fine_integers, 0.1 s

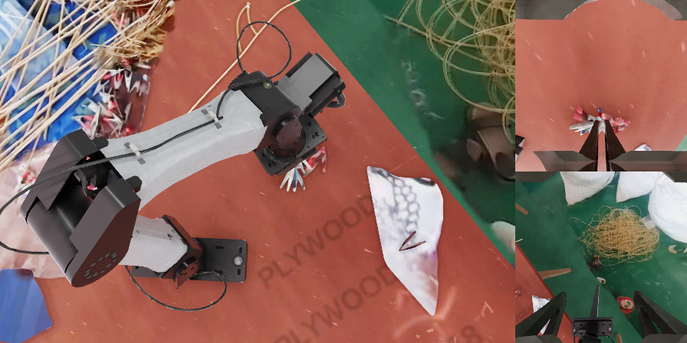R 276 -357 327, 51 -1 -86, -1 -100 0, 92. L 177 132 30, -1 0 -100, 57 -82 -1, 10. Camera 2 -4 844, 17 23 -96, 5 -97 -23
27610,-35683,32659,30247,-167,8315,9220,17738,13222,3002,-29901,-9342,186,1032

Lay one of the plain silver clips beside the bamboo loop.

27613,-35680,32671,30246,-169,8323,9220,17831,13123,3203,-29989,-9245,144,0
